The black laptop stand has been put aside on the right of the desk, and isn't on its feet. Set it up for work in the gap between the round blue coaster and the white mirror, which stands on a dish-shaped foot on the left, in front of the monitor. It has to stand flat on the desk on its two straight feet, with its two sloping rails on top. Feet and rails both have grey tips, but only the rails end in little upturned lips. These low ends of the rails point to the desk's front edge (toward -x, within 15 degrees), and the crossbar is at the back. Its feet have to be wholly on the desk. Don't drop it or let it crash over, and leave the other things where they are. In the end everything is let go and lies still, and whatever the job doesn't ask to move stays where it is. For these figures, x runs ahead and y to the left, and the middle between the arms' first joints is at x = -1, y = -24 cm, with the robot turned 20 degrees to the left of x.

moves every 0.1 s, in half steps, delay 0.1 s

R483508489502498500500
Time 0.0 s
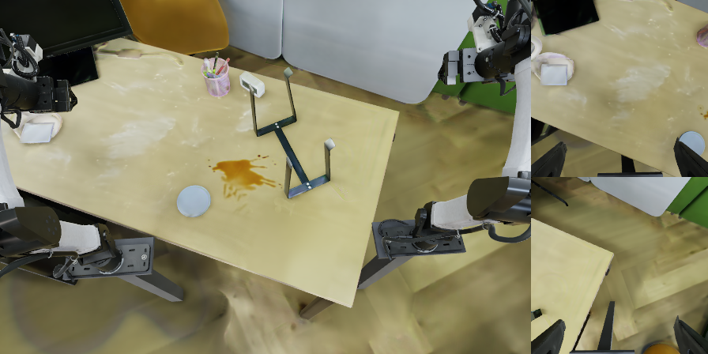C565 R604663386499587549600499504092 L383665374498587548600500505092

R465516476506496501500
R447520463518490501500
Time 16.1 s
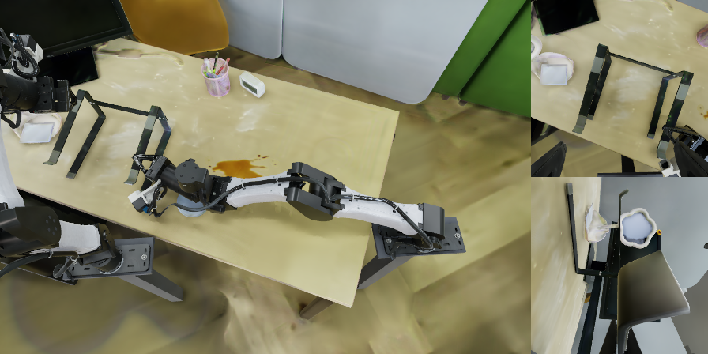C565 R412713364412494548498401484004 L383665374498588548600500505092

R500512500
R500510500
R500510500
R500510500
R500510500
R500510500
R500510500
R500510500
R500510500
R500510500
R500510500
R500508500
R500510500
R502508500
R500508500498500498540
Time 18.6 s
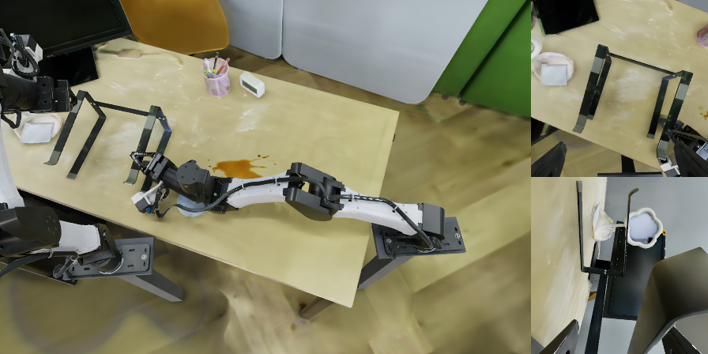C565 R415721365413499549492401485086 L383665374498588548600500505092

R560418467502500510500
R561408461502500510500
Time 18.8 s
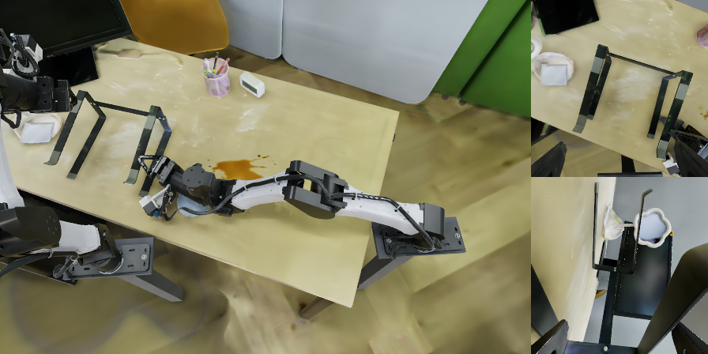C565 R420720364413499549492401485087 L383665374498588548600500505092

R554406454502500510500
R548414453503498509500
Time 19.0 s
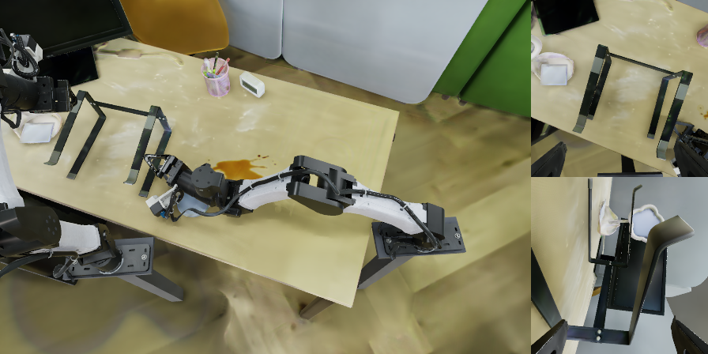C565 R425716361413499550493401485087 L383665374498588548600500505092

R543422458503498509500
R538426465503498509500
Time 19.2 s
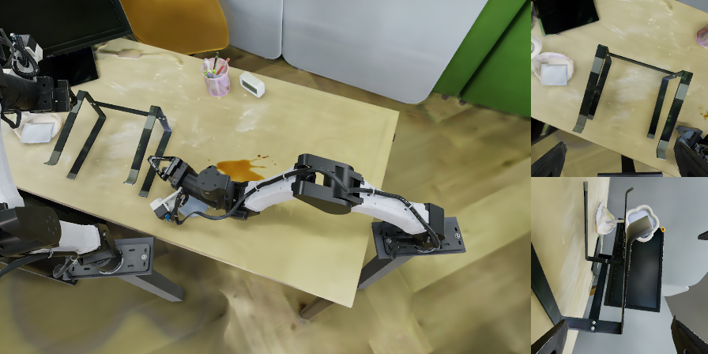C565 R428713358413499549493401485087 L383665374498588548600500505092

R528434474503500509500
R533426471503500509500
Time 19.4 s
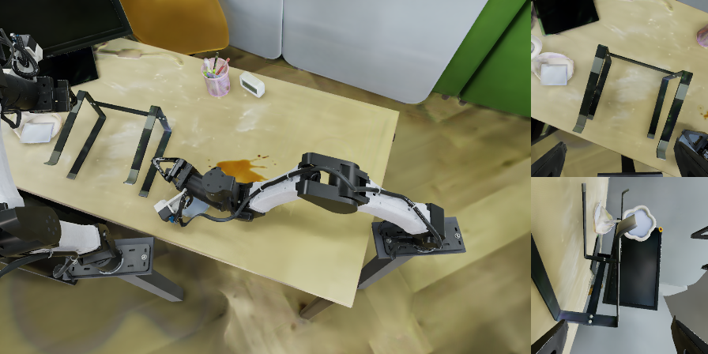C565 R431711357413499549493401485087 L383665374498588548600500505092

R540416466503500509500
R529418470503498509500
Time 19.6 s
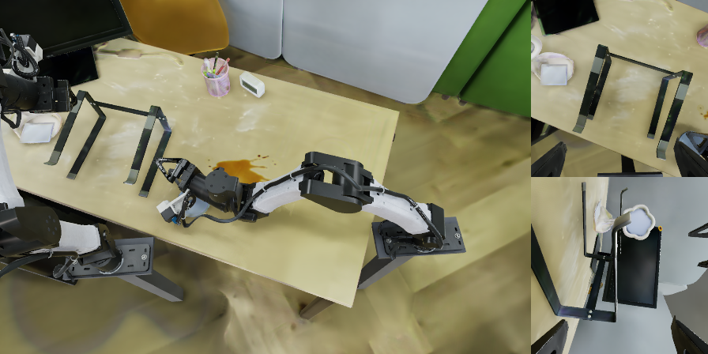C565 R434710356413500550491401485087 L383665374498588548600500505092

R516424478502498510500
R508444485502498510500
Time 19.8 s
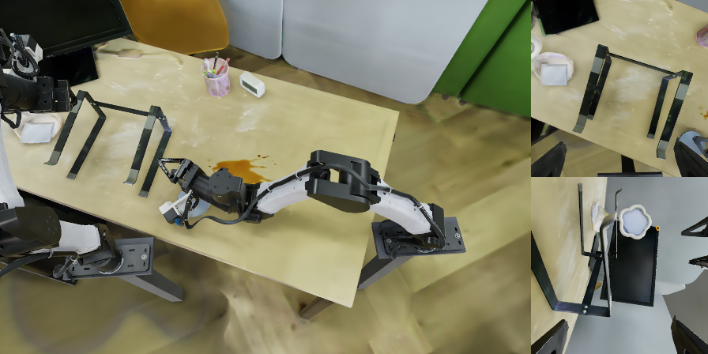C565 R435705354413498549494401485087 L383665374498588548600500505092

R506462487503498507500
R506464487503498507500
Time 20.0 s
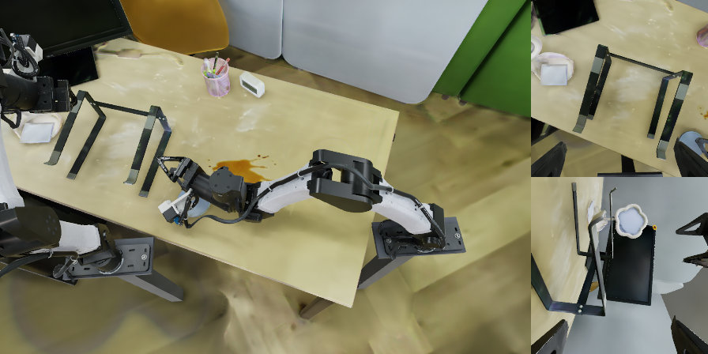C565 R435705354413498549493401485087 L383665374498588548600500505092

R504462486503498507500
R504464488501498506500
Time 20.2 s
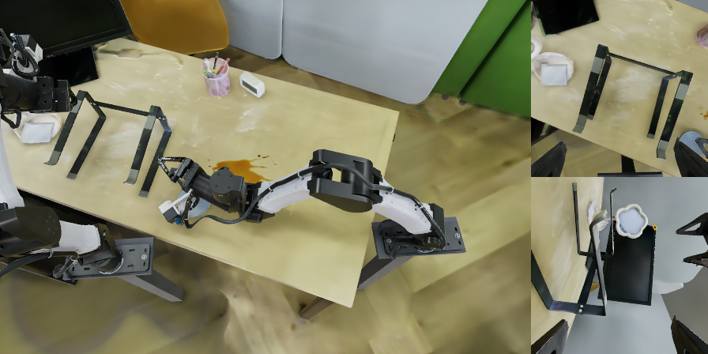C565 R435704354413498549494401485087 L383665374498588548600500505092

R502468490501500506500
R501482494
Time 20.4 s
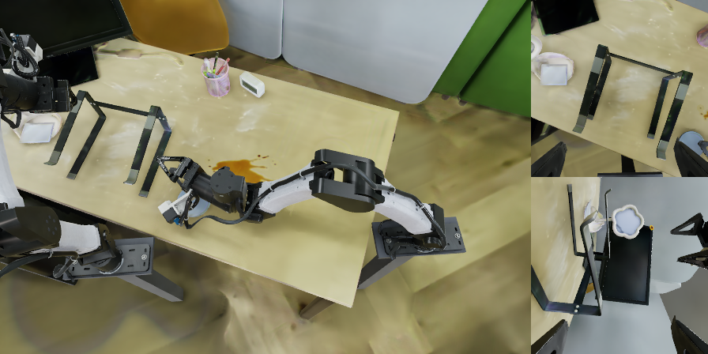C565 R436701353413495549497401485087 L383665374498588548600500505092

hold
R500506502
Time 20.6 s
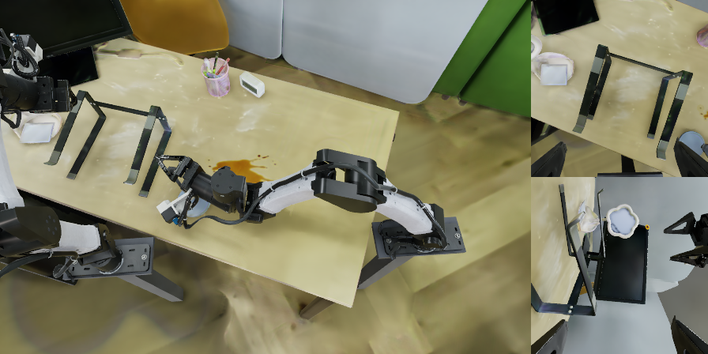C565 R436700352413495549497401484087 L383665374498588548600500505092

R500506502
R500504502
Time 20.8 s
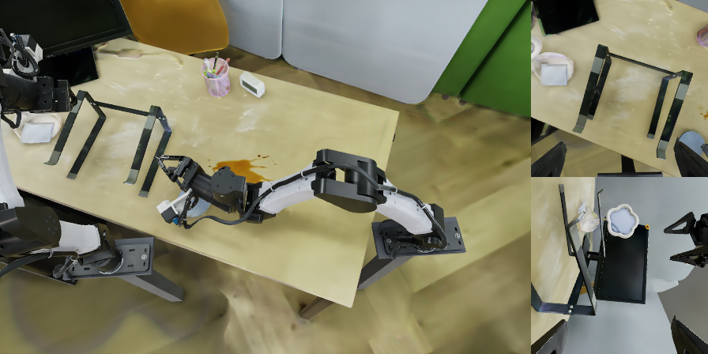C565 R436700353413495549497401484087 L383665374498588548600500505092

R500506502
R500506502
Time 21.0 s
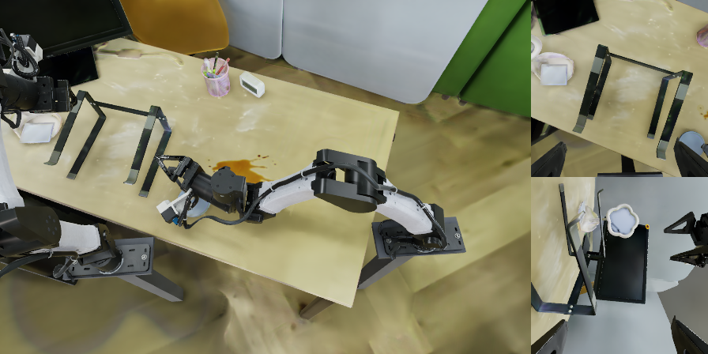C565 R436700353413495549497401484087 L383665374498588548600500505092

R500504502
R500504502
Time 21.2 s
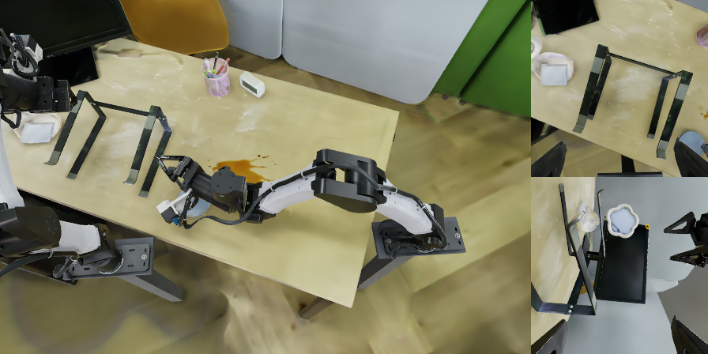C565 R436700353413495549497401484087 L383665374498588548600500505092

R500504502
R500504500
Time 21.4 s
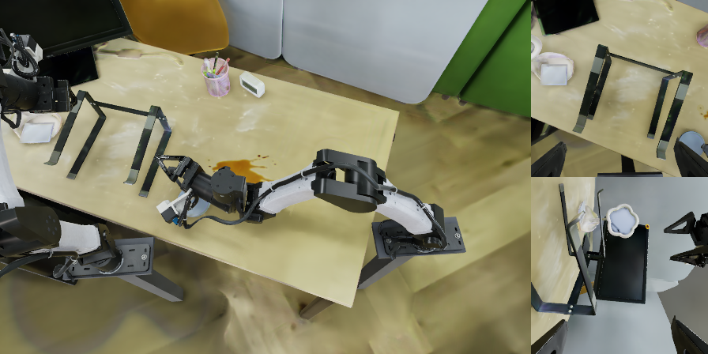C565 R436700353413495549497401484087 L383665374498588548600500505092

R500504500
R500504500
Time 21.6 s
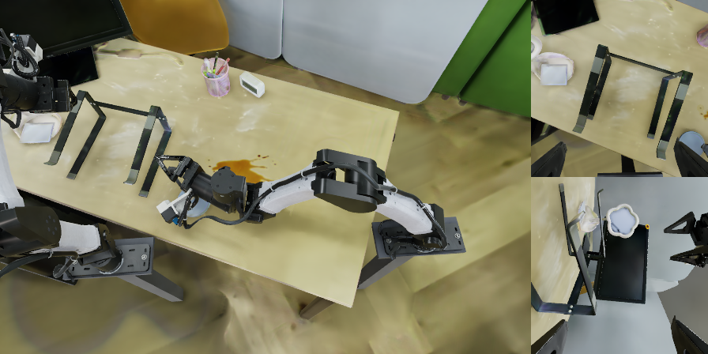C565 R436700353413495549497401484087 L383665374498588548600500505092

R500504500
R500504502
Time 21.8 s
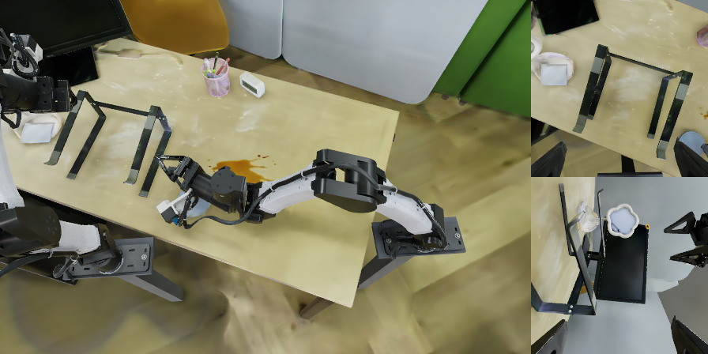C565 R436700353413495549497401484087 L383665374498588548600500505092

R500504500
R500504500
hold
hold
R500504500
done
